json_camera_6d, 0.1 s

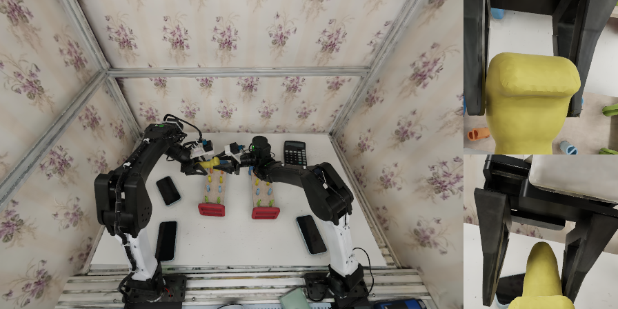R -63 32 745, -99 9 -4, -10 -87 49, 37. L -107 51 750, 65 46 61, 10 74 -66, 53. Camera 793, 1 -63 -77
{"right": {"position": [-0.063, 0.032, 0.745], "rotation": [-0.007, -0.490, -0.872, -0.102, -0.867, 0.488], "gripper": 0.037}, "left": {"position": [-0.107, 0.051, 0.750], "rotation": [0.756, -0.489, -0.435, 0.098, 0.742, -0.663], "gripper": 0.053}}

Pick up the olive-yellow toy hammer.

{"right": {"position": [-0.062, 0.031, 0.742], "rotation": [-0.022, -0.642, -0.766, -0.105, -0.761, 0.641], "gripper": 0.000}, "left": {"position": [-0.100, 0.038, 0.744], "rotation": [0.703, -0.505, -0.501, 0.104, 0.770, -0.630], "gripper": 0.052}}
